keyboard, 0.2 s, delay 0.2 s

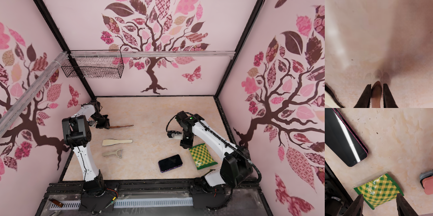R 144 758 343, 0 100 0, 24 0 97, 46. L -410 866 525, 20 98 3, -1 -2 100, 15. Camera 893, 0 77 64, 100 0 0

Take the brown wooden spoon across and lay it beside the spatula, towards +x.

L> x15
